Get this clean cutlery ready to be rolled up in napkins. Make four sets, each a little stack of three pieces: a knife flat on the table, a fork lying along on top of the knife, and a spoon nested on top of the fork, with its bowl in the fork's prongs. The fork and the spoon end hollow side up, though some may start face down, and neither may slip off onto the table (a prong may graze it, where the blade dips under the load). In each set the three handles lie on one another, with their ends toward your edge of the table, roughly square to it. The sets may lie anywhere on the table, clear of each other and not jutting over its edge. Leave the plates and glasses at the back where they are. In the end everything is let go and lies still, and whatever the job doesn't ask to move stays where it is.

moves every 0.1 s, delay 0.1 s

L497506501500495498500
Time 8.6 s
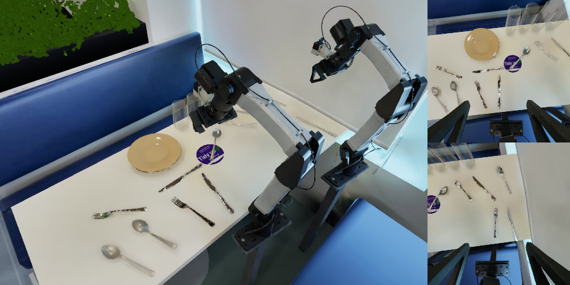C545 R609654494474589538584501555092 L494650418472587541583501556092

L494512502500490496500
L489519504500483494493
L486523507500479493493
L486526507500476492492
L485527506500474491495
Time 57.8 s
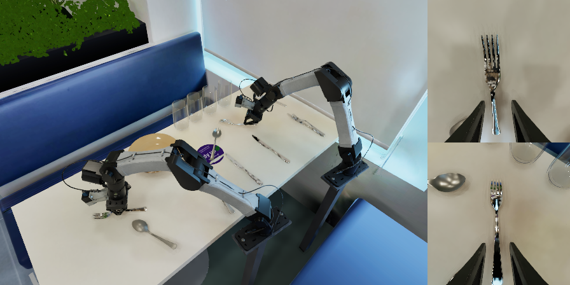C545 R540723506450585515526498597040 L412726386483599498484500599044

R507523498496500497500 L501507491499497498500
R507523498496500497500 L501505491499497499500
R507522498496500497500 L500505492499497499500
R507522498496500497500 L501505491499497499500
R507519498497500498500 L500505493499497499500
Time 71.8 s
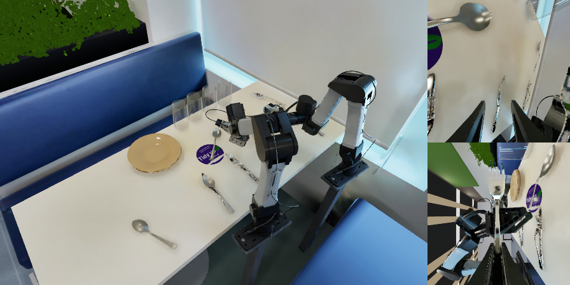C545 R549690464403499477500600499014 L532707470524569568538429559040

L500487510515501475500
L501485505515504475500
L501484501515506475500
L501483494515509476500
L502482489515511477500
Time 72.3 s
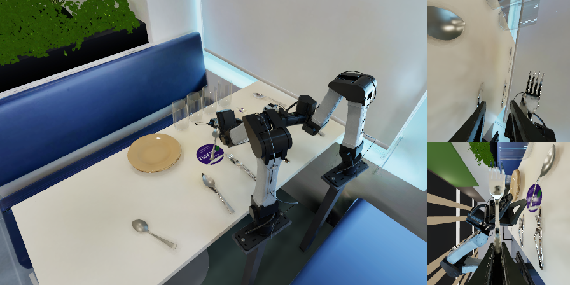C545 R549690464403499477500600499014 L529700475538539584519408535040

L503482481514514479500
L505483475513517480500
L507488470509518484500
L509494470505517487500
L509496472503516490500
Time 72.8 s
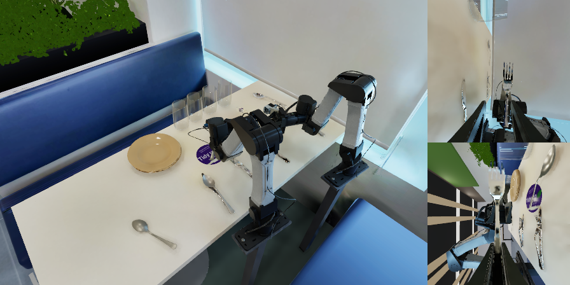C545 R549690464403499477500600499014 L528692469555512583506401510040

L507496477502513492500
L505498480501511494500
L504499484500509495500
L505500488500508496500
L506499491501507496500
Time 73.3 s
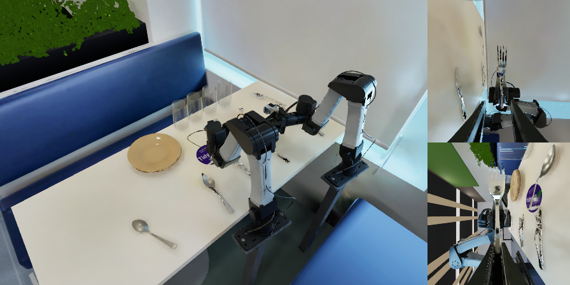C545 R549690464403499477500600499014 L530690464564505577503400504040

L507499492501507496500
L508501493499507495500
L507503494497506495500
L504503495496504496500
L503503495497503497500
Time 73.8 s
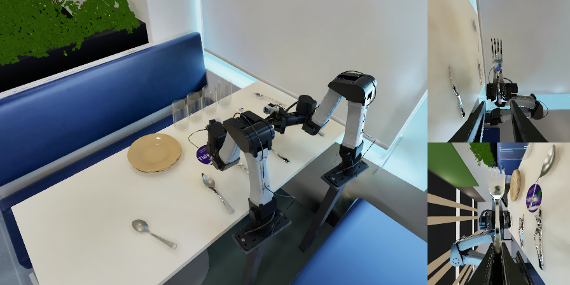C545 R549690464403499477500600499014 L532689462567501574501400500040

L502502496498503498500
L502502496498502498500
L502501497
L501501497
hold
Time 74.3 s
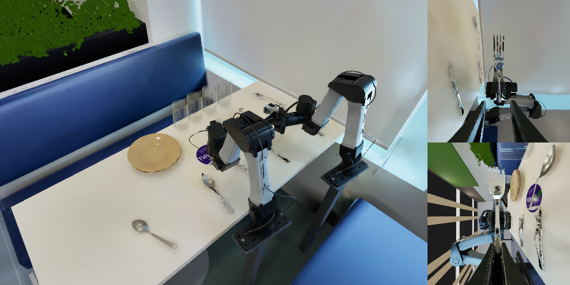C545 R549690464403499477500600499014 L532689462569501573499400502040

hold
hold
hold
hold
L508500510
L515500517
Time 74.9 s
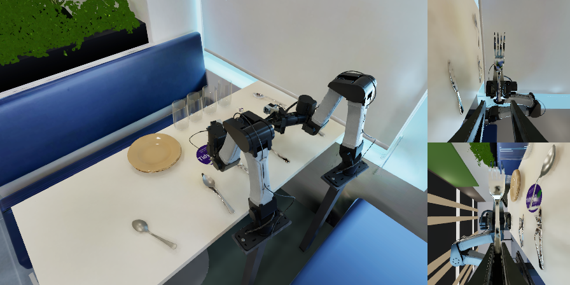C545 R549690464403499477500600499014 L533690461570501572499400502040

L513499517
L509497520501498502500
L506496522502497502500
L507494523504497503500
L506495521503497502500
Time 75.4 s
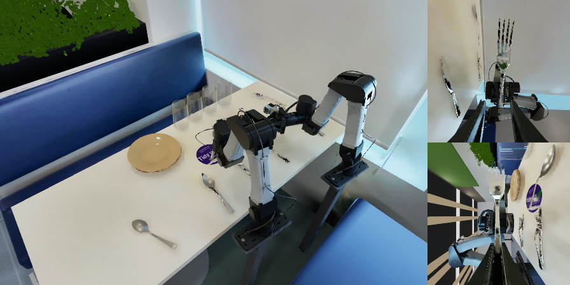C545 R549690464403499477500600499014 L541691466572502570498400505040

L502494518503496502500
L501494516503497502500
L501494516503497502500
L503495516503497502500
L503495515502497502500
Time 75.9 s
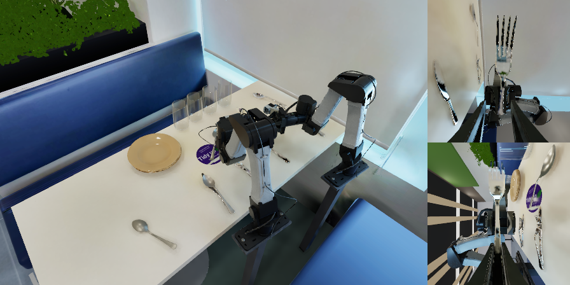C545 R549690464403499477500600499014 L543691469571502570499400504040

L502496515502497502500
L500495513503498502500
L498495511503498502500
L498495509503498502460
L498494508503498502460
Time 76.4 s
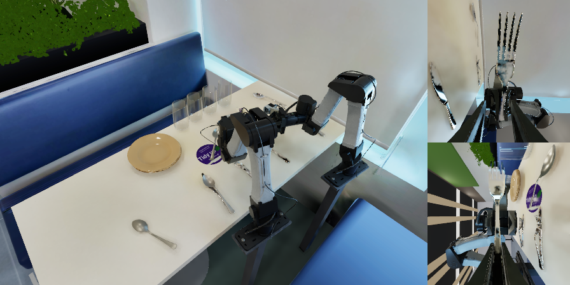C545 R549690464403500477500600498014 L544691471571502570499400504015

L498494508503498502485
R499497500 L497496507502498501495
R499497500 L497497507502498501495
R499498500 L497497506501497501495
L497498506501497501495
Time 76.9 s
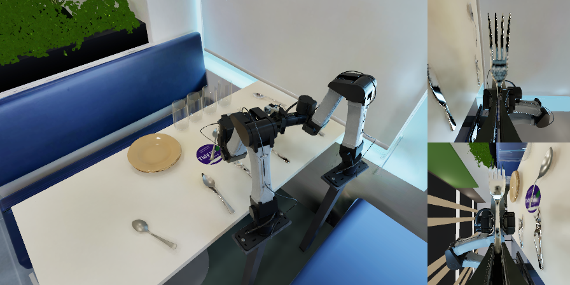C545 R550690465402500478500600499014 L544690472572502570500400503006

R499499499 L497498505501497501495
R499499498 L497498504501497501495
R499499498 L497498504501497500495
R499499498 L497498503
R499499497 L497499503
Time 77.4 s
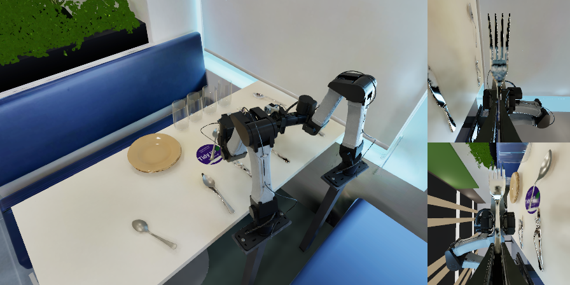C545 R550690465402500479500600499014 L544690472571502570500400502006

R499499497 L497499502
R499499497 L497499502
R499500497 L498500502
R500500496 L498500501
R500501496 L498501501
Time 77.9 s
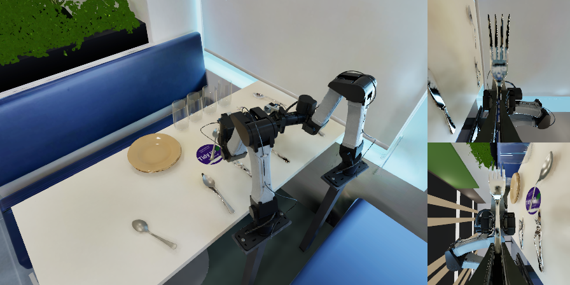C545 R549690466402499479499600499014 L544690473571501571500400501006

R500501496
R500501496
R500501496
R500501496
R501501496
R501501496
R501501496500498499532
R501501496500498499532
R500501500500500499522
R500501514500507500500 L508497492500507501495
R499500518501509500500 L511497490501509501495
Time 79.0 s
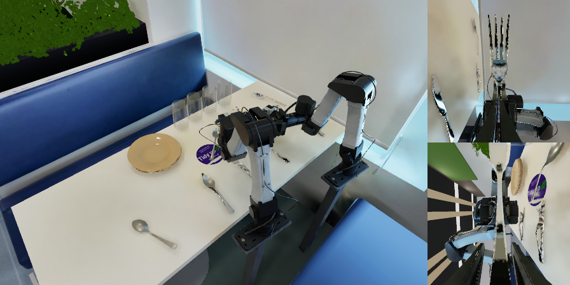C545 R550690460405500469500600499045 L541691475564502577499400503006

R499500516501509500500 L511496491501509501495
R499500515501508500500 L510495491502508502495
R499499513501507500500 L508495492502507502495
R511500512500505500500 L506495494502505501495
R524499511500503500500 L504494496502503501495
